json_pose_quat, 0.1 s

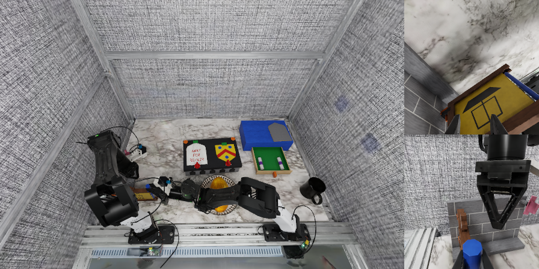R 145 297 194, 17 98 5, 99 -17 0, 16. L 209 384 183, -8 -19 -98, -53 -82 21, 30. Camera -133 81 889, 63 -1 -77, -1 -100 0
{"right": {"position": [0.145, 0.297, 0.194], "rotation": [0.466, -0.529, -0.443, -0.554], "gripper": 0.016}, "left": {"position": [0.209, 0.384, 0.183], "rotation": [0.105, 0.955, -0.277, -0.012], "gripper": 0.030}}

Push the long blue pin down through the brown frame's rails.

{"right": {"position": [0.144, 0.297, 0.191], "rotation": [0.465, -0.531, -0.449, -0.547], "gripper": 0.000}, "left": {"rotation": [0.106, 0.955, -0.278, -0.012]}}
